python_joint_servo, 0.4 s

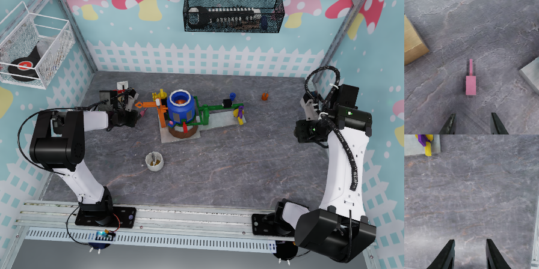R joints -16 62 70 -71 -12 -22, 238 -337 230, 48 8 -87, 15 -99 -1, 32. L joints 3 97 47 2 15 16, 417 281 51, 66 -23 -71, -33 -94 0, 34. Camera -198 -32 845, 56 2 -83, 5 -100 1
right.servo_j([-0.286, 1.077, 1.228, -1.248, -0.215, -0.379])
right.gripper.move(0.032)
left.servo_j([0.049, 1.687, 0.823, 0.040, 0.268, 0.279])
left.gripper.move(0.034)

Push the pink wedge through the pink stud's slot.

right.gripper.move(0.033)
left.servo_j([0.029, 1.817, 0.877, 0.118, 0.260, 0.271])
left.gripper.move(0.033)
